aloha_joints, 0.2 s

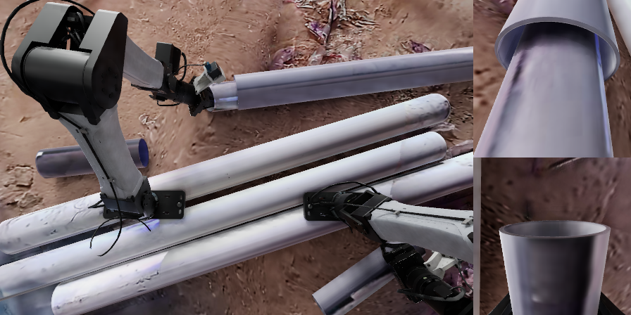R joints -144 93 37 -43 -11 -86, -131 -386 66, 23 -7 -97, -84 -52 -16, 69. L joints -8 122 48 -3 50 51, 306 78 27, 4 -78 -63, -92 -28 29, 0. Camera 18 32 687, 18 -2 -98, 1 -100 2
[-0.142, 2.135, 0.839, -0.046, 0.868, 0.895, 0.00, -2.521, 1.624, 0.649, -0.747, -0.187, -1.503, 0.73]

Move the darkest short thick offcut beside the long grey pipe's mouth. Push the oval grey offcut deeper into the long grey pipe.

[-0.264, 2.140, 0.849, 0.197, 0.840, 0.668, 0.00, -2.518, 1.496, 0.758, -0.992, -0.179, -1.496, 0.29]
